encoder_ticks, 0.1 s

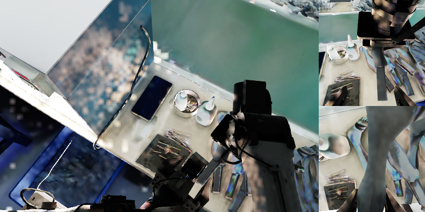R joints 24 112 97 -61 4 33, 396 -68 133, 23 3 -97, -17 -98 -7, 40. L joints -59 76 41 -2 -40 -27, 273 -20 175, 86 -20 -46, -22 -98 2, 73. Camera 150 0 756, 35 20 -91, 50 -87 0
2318,3328,3150,1349,2093,2427,40,1374,2910,2511,2023,1596,1737,73

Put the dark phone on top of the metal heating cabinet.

2278,3363,3215,1287,2098,2340,0,1449,2874,2473,1979,1609,1721,94
